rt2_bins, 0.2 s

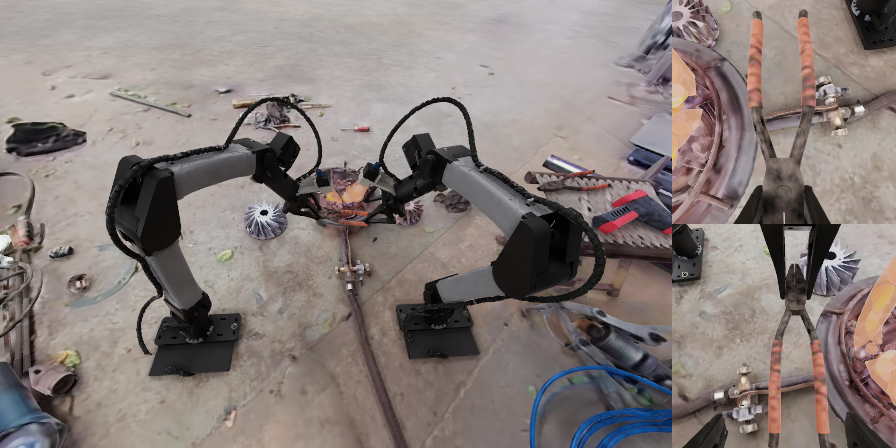R 215 -133 217, 8 74 -66, 99 -13 -2, 75. L 245 1 177, -13 -68 -72, -98 17 2, 25. Camera -256 0 715, 65 -7 -76, -7 -100 3

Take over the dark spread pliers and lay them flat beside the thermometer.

0 130 135 119 127 128 129 49 128 128 128 128 128 128 225
